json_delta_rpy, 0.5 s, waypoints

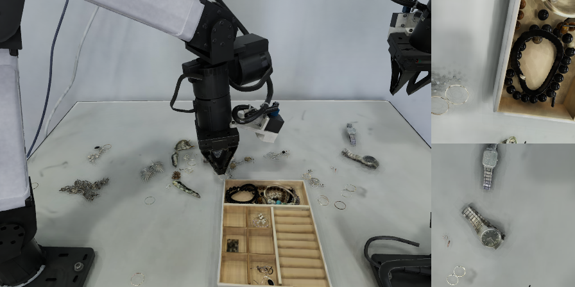R 269 -310 178, 25 0 -97, 1 -100 0, 24. L 182 19 66, -6 -8 -100, -98 -17 7, 19. Camera -245 -1 426, 81 5 -59, 4 -100 -2

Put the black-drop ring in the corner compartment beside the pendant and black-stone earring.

{"right": {"position": {"x": 0.1, "y": -0.1, "z": 0.1}, "rotation": {"roll": 0.0, "pitch": -0.1, "yaw": 0.1}}, "left": {"position": {"x": -164.0, "y": -20.1, "z": 9.6}, "rotation": {"roll": 1.4, "pitch": -3.3, "yaw": -9.3}, "grip": 0.18}}
